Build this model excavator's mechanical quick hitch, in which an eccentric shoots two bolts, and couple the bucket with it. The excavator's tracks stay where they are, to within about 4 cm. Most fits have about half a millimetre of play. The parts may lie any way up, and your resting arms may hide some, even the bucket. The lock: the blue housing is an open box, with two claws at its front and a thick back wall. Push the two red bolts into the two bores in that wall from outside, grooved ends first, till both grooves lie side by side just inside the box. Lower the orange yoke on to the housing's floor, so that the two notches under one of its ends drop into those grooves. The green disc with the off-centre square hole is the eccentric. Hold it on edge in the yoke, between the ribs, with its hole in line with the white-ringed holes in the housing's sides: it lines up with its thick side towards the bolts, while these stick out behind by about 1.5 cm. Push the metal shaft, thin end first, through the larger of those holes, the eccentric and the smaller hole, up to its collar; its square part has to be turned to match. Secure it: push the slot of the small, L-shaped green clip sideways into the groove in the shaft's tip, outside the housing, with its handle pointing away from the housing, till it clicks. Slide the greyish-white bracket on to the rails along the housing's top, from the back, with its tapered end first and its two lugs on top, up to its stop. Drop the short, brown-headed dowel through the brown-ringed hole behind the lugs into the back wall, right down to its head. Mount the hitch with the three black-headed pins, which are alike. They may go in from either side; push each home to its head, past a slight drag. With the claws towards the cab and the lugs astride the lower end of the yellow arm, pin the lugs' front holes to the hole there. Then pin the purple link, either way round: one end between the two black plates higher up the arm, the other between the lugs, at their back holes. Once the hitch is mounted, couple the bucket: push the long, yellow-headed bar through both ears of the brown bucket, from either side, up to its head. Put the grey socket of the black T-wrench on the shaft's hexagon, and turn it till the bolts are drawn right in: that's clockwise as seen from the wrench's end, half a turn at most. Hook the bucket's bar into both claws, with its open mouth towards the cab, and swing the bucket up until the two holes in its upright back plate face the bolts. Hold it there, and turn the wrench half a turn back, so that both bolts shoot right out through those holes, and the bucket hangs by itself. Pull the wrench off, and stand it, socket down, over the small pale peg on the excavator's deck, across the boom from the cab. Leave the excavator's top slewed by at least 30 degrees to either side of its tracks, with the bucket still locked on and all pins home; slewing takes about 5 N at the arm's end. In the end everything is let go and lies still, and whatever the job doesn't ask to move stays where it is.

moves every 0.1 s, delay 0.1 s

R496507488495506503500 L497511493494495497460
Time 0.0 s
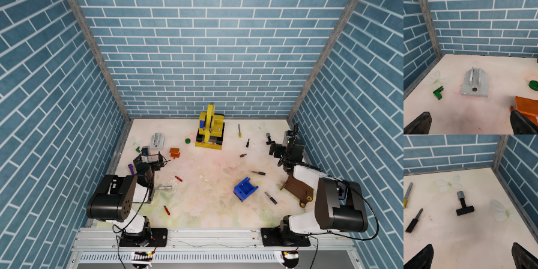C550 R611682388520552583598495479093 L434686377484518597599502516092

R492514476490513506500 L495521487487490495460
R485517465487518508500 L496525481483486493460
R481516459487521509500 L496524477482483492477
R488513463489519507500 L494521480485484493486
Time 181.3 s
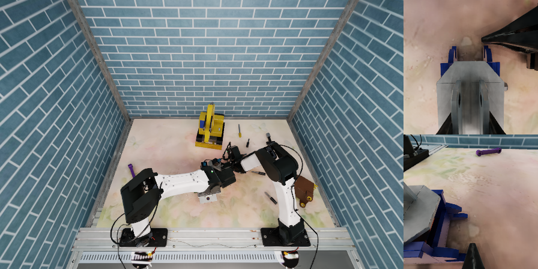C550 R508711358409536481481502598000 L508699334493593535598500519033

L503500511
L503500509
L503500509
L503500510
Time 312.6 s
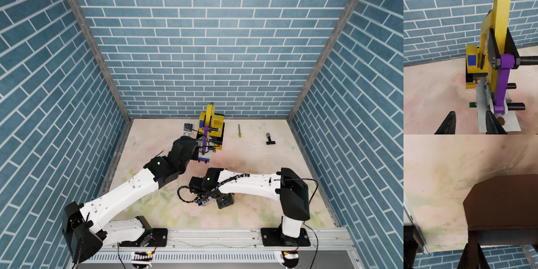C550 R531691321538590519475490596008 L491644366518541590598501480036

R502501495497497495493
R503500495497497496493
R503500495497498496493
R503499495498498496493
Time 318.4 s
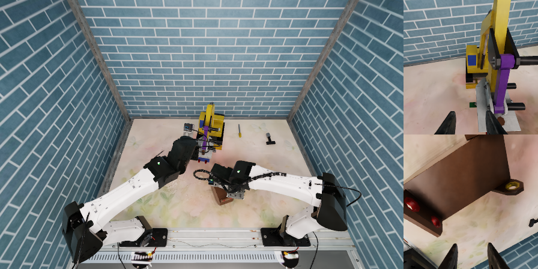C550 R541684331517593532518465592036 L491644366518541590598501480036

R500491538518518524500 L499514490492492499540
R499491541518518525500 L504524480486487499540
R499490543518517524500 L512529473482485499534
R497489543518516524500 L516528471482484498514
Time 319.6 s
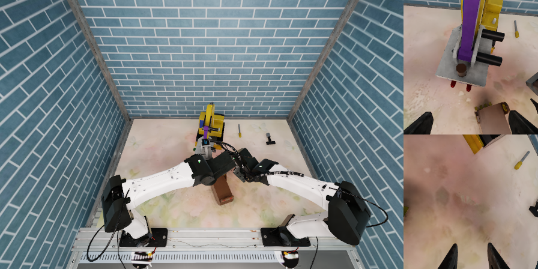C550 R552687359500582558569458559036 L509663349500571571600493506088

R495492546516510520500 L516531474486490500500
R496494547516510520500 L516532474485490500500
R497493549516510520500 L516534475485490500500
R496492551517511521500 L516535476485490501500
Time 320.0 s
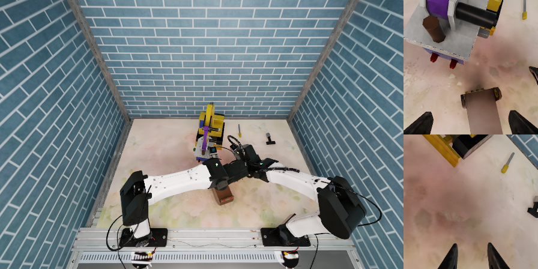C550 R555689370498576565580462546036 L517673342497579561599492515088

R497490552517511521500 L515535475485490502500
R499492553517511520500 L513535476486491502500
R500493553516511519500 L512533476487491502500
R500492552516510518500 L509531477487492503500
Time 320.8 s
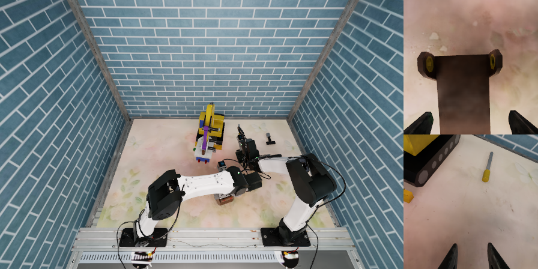C550 R562701394501567574595476520036 L529692333493591542595494529088

R500486559518511518500 L493504492497499505500
R500487559518510517500 L492503494498499505500
R499482546516507514500 L492502494498499505500
R499482542516506513500 L492502495498499505500
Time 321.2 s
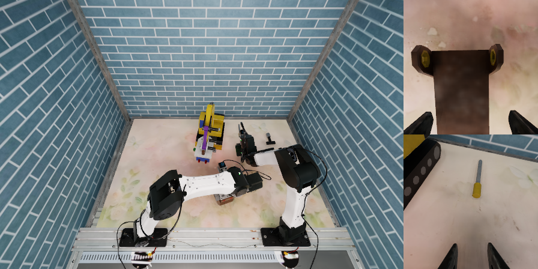C550 R564706408504561579599485507036 L530693332493591540595494530088

R498482539515506512500 L492502495498499506500
R498484541515506512500 L492501495498500505500
R499485537513506511500 L493501496499500504500
R500483531513505510500 L494500498
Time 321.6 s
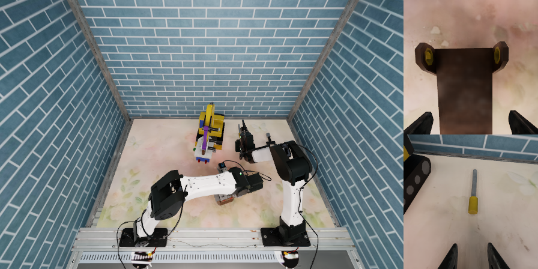C550 R565708416505557582600491501036 L529693331490591539595497531088

R499481527512504509500 L496500499
R499481525512503508500
R499482524511503507500
R499483523510503506500
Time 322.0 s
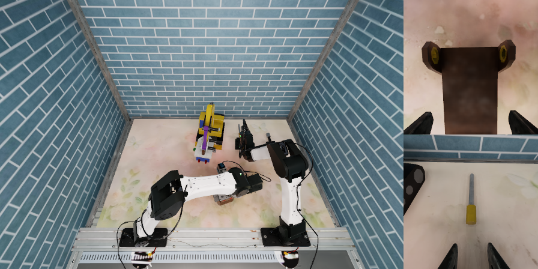C550 R566709421505555583600495497036 L528693331488591539595499531088

R499483523510503506500
R499483522510502506500
R500483519510502505500
R500483517509502505500
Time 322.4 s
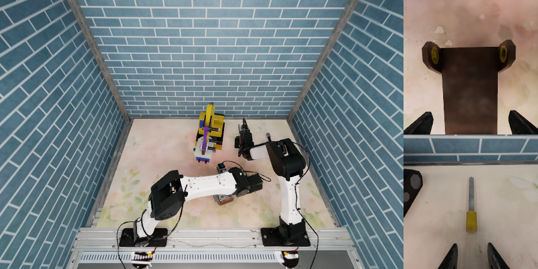C550 R566710423506554584600497495036 L528693331488591539595499531088

R499481515509501504500
R498480515509501504500
R498480514509501504500
R498480514509501504500 L501498501
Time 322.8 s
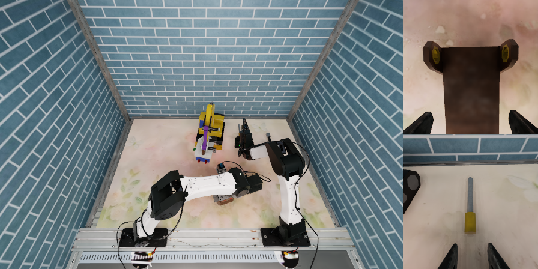C550 R566710424506554584600497494036 L528694330488591539595500531088

R498482512508501504500 L501499501
R499487508506501503500 L501499501
R499494504504500502500 L501498501
R500498502
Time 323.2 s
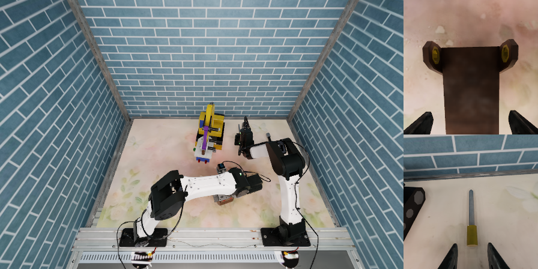C550 R566706427505548587600501493036 L528694330488591539595500531088

hold
R500502499
R499503498
R499502498
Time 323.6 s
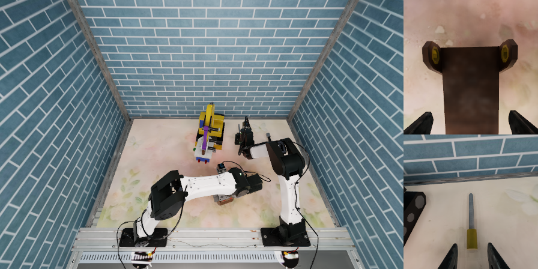C550 R566705428505547588600502493036 L528694331488591539595499531088

R499502498
R499502498
R499502498
R500502498
R500502498
R500506502 L501504503
R500510505 L501509505500499499500
R500514509 L501514506
R500512512 L499518506
R501506514 L499518506
R501499513 L499516506
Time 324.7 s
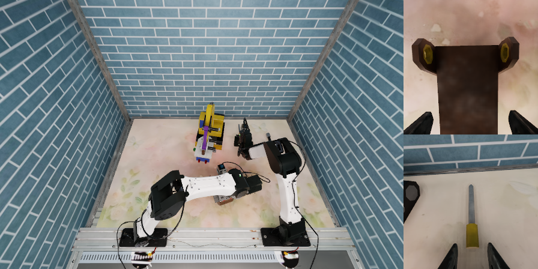C550 R566711429505550587600501493036 L529696331490591539595498531088

R500497512 L498515506
R500497511 L497515506
R500499512 L496517505
R501500511 L496517505
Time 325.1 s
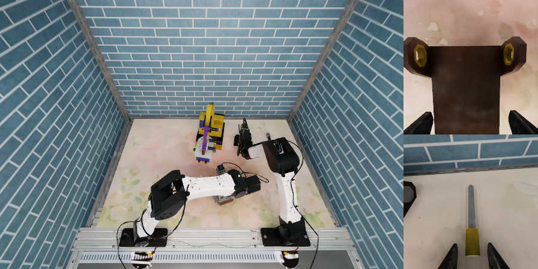C550 R566713431505549587600501493036 L529698332491591540595496531088

R501499510 L496516505498500502500
R501499509 L495515504498500503500
R501499507 L496513504498500503500
R501499505 L496512503498500503500
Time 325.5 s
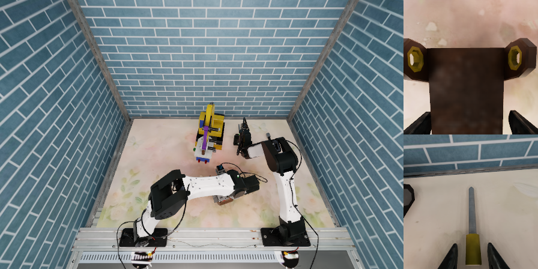C550 R566713433505548588600502493036 L528700332491591540595496532088

R501499504 L496512502498500503500
R501499504 L496512502498500503500
R501499504 L496512502498500504500
R501499503 L496511501498500503500
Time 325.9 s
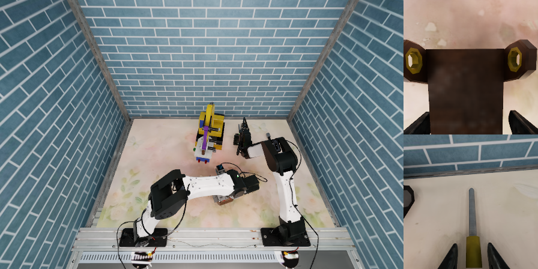C550 R566713433505548588600502493036 L528700333491591540595496532088

L497509500498500503500
L499504499
hold
hold
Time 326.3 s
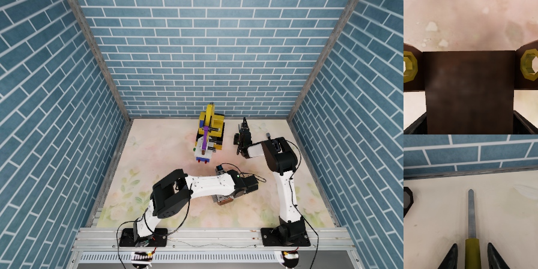C550 R567713434505547588600502493036 L527703333488591539595499532088

hold
hold
R500500500499500499471 L501499499499500500468
R500500500499500500471 L501499500500500500468
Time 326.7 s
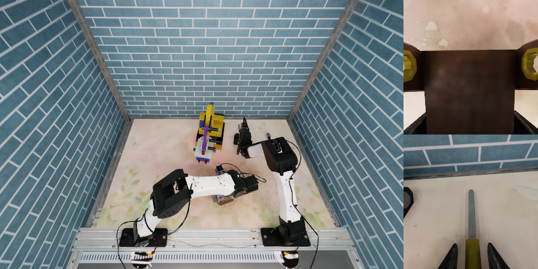C550 R567713434505547588600502493029 L527703333488592538595499532081

R500500500499500500485 L501499500500500500483
R500501499500500500493 L501499500500500500488
R500501499500500500493 L500499500500500499488
R500501499500500500493 L500499500500500499488
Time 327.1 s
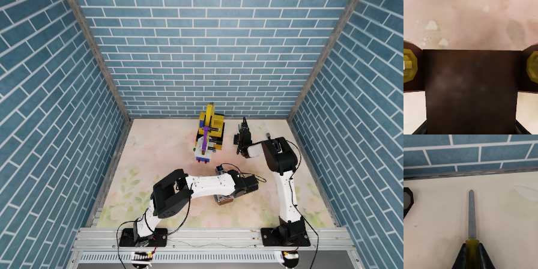C550 R567713434505547588600501493015 L527703333488592538595500532069

R499492498499498500490 L496491498500505500490
R496483497499497500490 L493483496501511500490
R492473489501490500490 L483478492501517499490
R488464481503484500490 L474473488502521497490
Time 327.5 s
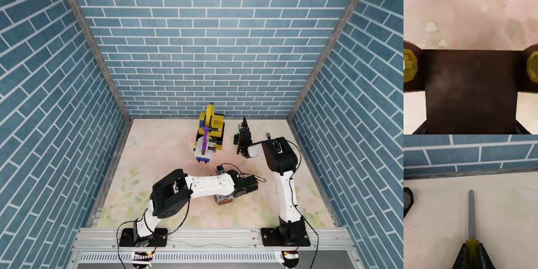C550 R566713434504548588600501494015 L526703332488592538596501527069

R486462469505478500490 L472479488503521495490
R486460465507474501490 L476488491505520493490
R487464476508479501490 L489495497505514494490
R488466475508479501490 L495502499504510495490
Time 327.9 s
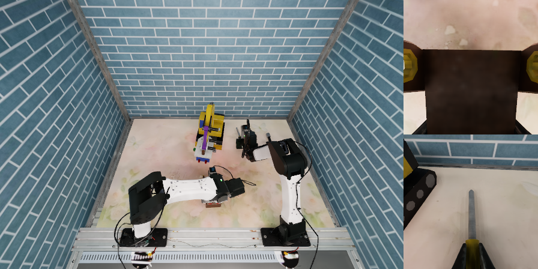C550 R565710423489551585599501513015 L513700328494592539600503509069

R488468471509477501490 L499504501503507495490
R490472470507479501490 L498502500503505494490
R491470468508478501490 L499499500503504495490
R490468466508476502490 L498502500502502497490
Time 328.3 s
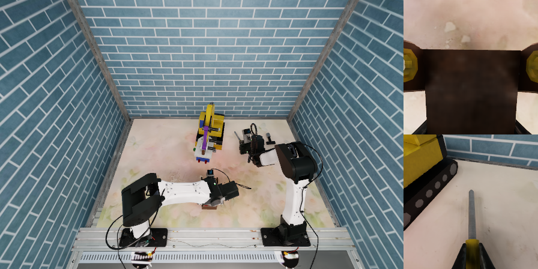C550 R564707413473551582595501531015 L511703327498592540600501502069

R490471467507478502490 L498502499
R491471465507477502490 L497503499
R491473462506476501490 L497504499500501499490
R492478463505478501490 L497504498
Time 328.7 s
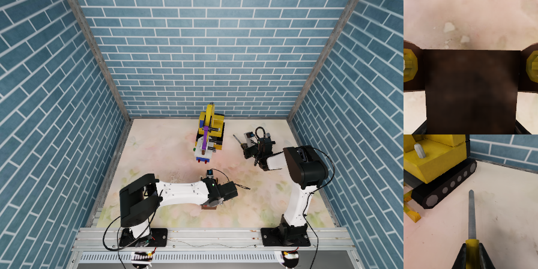C550 R564703403457549576588502548015 L511703327499591541600500501069

R492479460504477501490 L497504498
R491482455503475501490 L497504498
R491486458502478501490 L497504498
R491486455502477501490 L497504498
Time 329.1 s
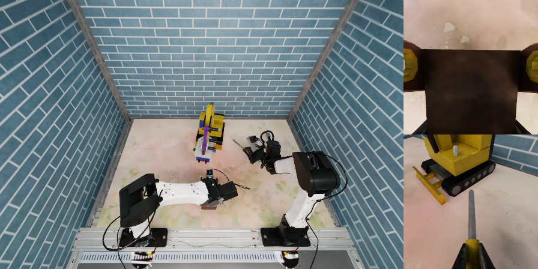C550 R564699392443547568577501564015 L511703327500591541600500501069

R490488452502475502490 L497504499
R491490456501479502490 L498503499
R490489453501477502490 L498504499
R488490448501476502490 L497503499
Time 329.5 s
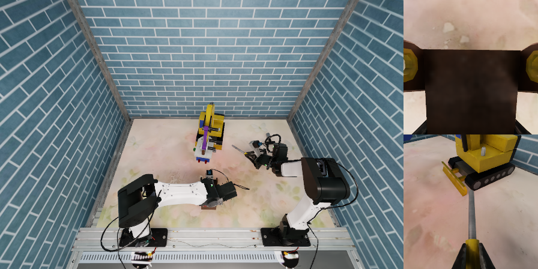C550 R564696382432546557564500577015 L511703327501591541600499500069

R489491453500479502490 L497503499
R487492450500478503490 L498503499
R485493447499476503490 L498503499
R487494453499479503490 L497503499
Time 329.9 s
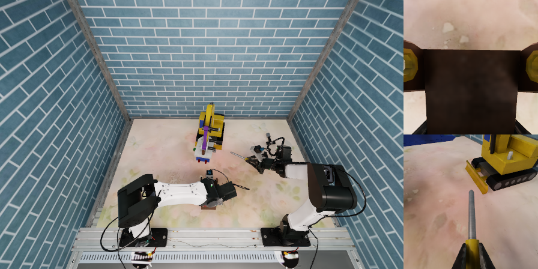C550 R562694371423546544549498587015 L511703327501591541600499500069

R485491450500478503490 L497503499
R482489449501476503490 L498503499
R484488459501481504490 L498503499
R481487459502480504490 L498503499
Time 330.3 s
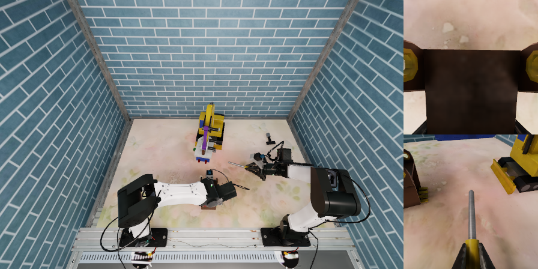C550 R559694360417547529532498595015 L511703327501591541600499499069

R480487458501480504490 L498503499
R481487463501482504490 L498503499
R480487466501483504490 L498503499
R480488469500485505490 L498503499
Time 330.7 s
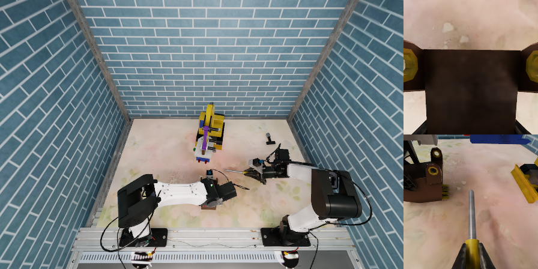C550 R556693351413547517517496599015 L511703327501591541600499499069

R480488470500487505490 L498503499
R483488475500489505490 L498503499
R484488480500492505490 L498503499
R485489482498494505490 L498503499
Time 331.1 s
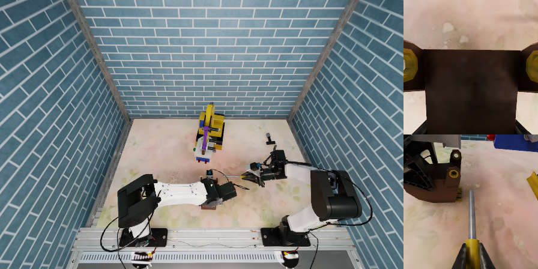C550 R552693346412547508506494600015 L511703327501591541600499499069

R485490484498495505490 L498503499
R486491485498496505490 L498503499
R488492485497497505490 L498503499
R488493485496497504490 L498503499
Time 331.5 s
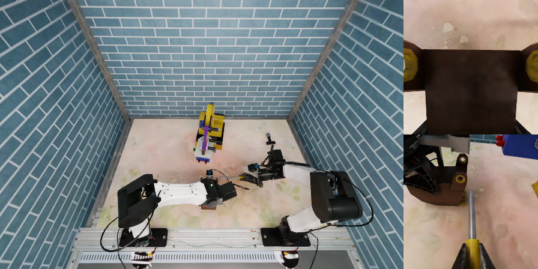C550 R549692344412547505501492600015 L511703327501591541600499499069

R488493486496498504490 L498503499
R490493487495498504490 L498503499
R493494488495499504490 L498503499
R495494489496499504490 L498503499
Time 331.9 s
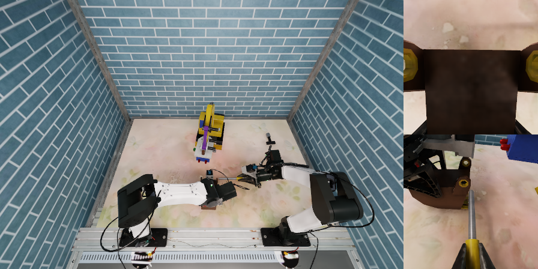C550 R546692344411546504500492600015 L511703327501591541600499499069

R496494489496499504490 L498503499
R496495488496499503490 L498503499
R496495487495499503490 L497503499
R496495489496498503490 L498503499
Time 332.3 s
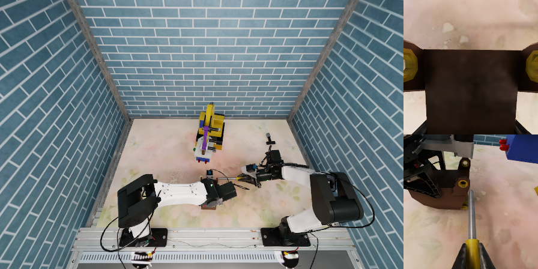C550 R546692343411546504500492600015 L511703327501591541600499499069

R497496492496499503490 L497503499
R498498495497499502490 L497503499
R499499497 L497503499
L498503499
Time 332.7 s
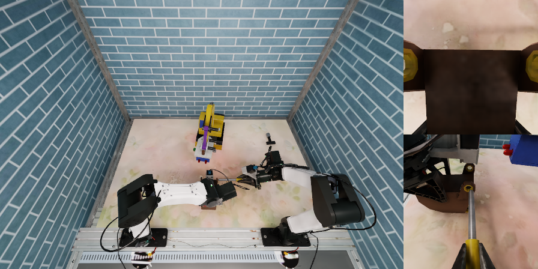C550 R545690341410544502499495600015 L511703327501591541600499499069

L498503499
L498503499
L498503499
L498503499
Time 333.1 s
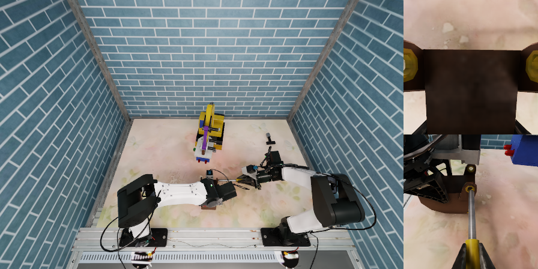C550 R545690341410543501499496600015 L511703327501591541600499499069

L497503499
R499500500 L498503499
R499499500 L498503499
R498499500 L498503499
R497499501 L497503499
R495499501 L498503499
R494500502 L498503499
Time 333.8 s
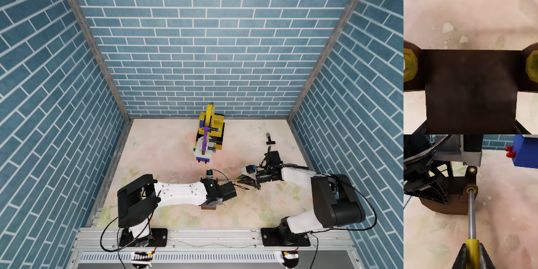C550 R544690340410543500498496600015 L511703327501591541600499499069

R494501502 L498503499
R493501502 L498503499
R492500502 L498503499
R493500501 L498503499
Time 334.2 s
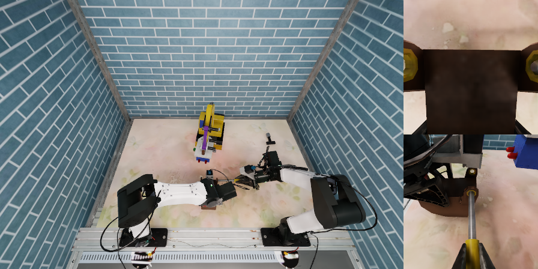C550 R542690340410543500498496600015 L511703327501591541600499499069

R495500501 L498503499
R497500500 L498503499
R498501500 L498503499
R499501500 L498503499
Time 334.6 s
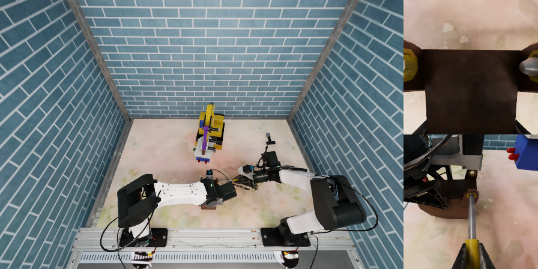C550 R541690340410543500499497600015 L511703327501591541600499499069

L498503499
L498503499
L498503499
L498503499
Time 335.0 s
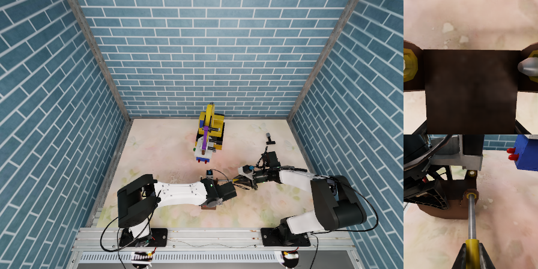C550 R541690340410543500499497600015 L511703327501591541600499499069

L498503499
L498503499
L497503499
L498503499
L498503499
L498503499
R495500502500501499490 L498503499
R490499504500503499490 L498503499
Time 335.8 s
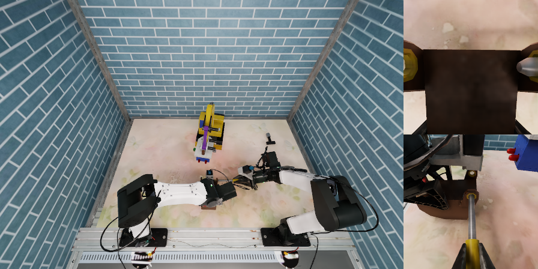C550 R541690340410543501499496600015 L511703327501591541600499499069

R484499504501503499490 L498503499
R481499504500504500490 L498503499
R480499504500504500490 L498503499
R481500504499504500490 L498503499
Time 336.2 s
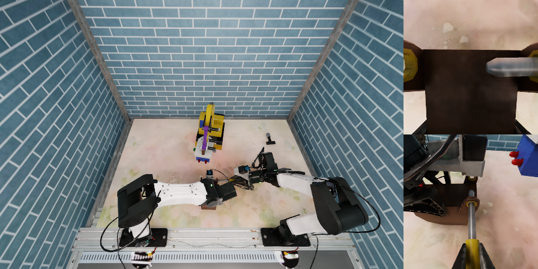C550 R536690340410544502500495600015 L511703327501591541600499499069

R486500504499503500490 L498503499
R489500503 L498503499
R490500503 L498503499
R490500503 L498503499
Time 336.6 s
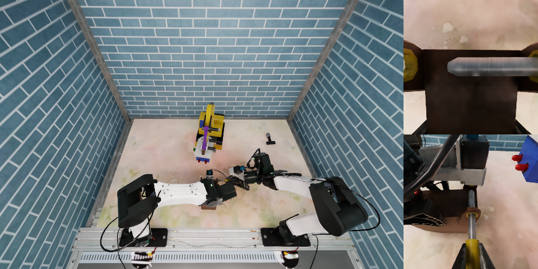C550 R531690340411545503501496600015 L511703327501591541600499499069

R492500503 L498503499
R493501503 L498503499
R492501502 L498503499
R492501502 L498503499
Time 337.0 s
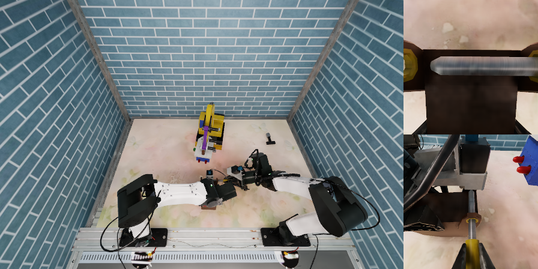C550 R529690340411545504503496600015 L511703327501591541600499499069

R493501502 L498503499
R495501502 L498503499
R497501502 L498503499
R498501502 L498503499
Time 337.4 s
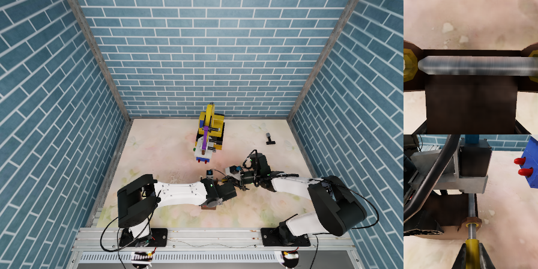C550 R528690340411545504503496600015 L511703327501591541600499499069

R498501502 L498503499
R498501501 L498503499
L498503499
L498503499
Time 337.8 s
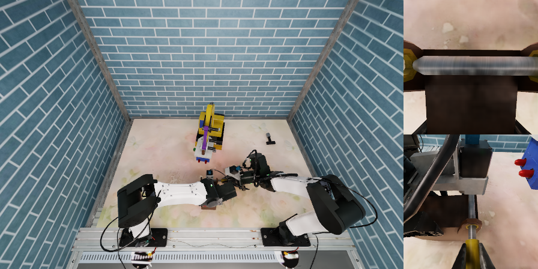C550 R527690340410544504502496600015 L511703327501591541600499499069

L498503499
L498503499
L498503499
L498503499
L498503499
L498503499
R500501501 L498503499
R499501501 L498503499
R497501501 L498503499
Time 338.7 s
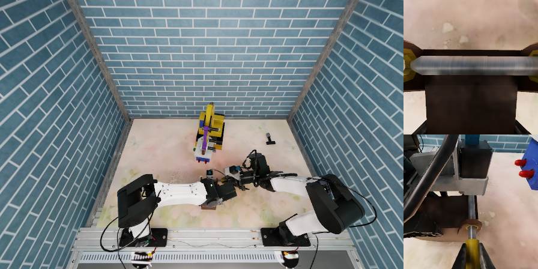C550 R527690340410544504502496600015 L511703327501591541600499499069

R496501502 L498503499
R494501502 L498503499
R493501502 L498503499
R492501502 L498503499
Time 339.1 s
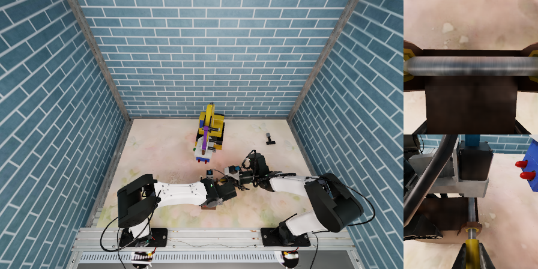C550 R526690340410543503502496600015 L511703327501591541600499499069

R492500502 L498503499
R492501502 L498503499
R492501502 L498503499
R492501501 L498503499
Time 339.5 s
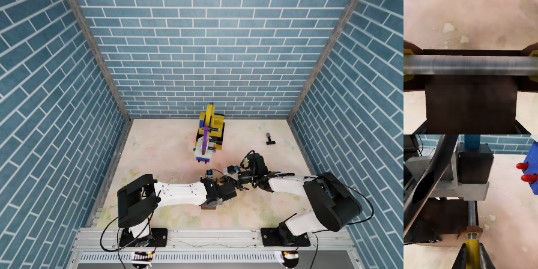C550 R524690340410543504502496600015 L511703327501591541600499500069

R493501501 L499503499
R493501501 L500503499
R494500500 L500503498
R494500501 L501503498
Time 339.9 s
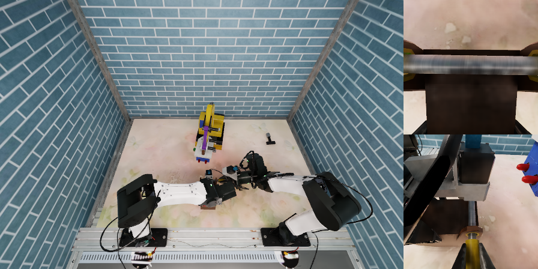C550 R524690340410543504502495600015 L510703327500591541600499500069

R494500500 L501503499
R494500500 L501503499
R494500500 L501503499
R495500500 L501503498
R495500500 L501503499
R495500500 L501503499
R495500500 L501503499
R495500500 L501503499
R495500500 L501503499
R495500500 L501503499
R493501500499499499490 L501503499
R491501500 L501503499
R490501499 L501503499
R490501499500499498490 L502503498
R492501499 L502503498
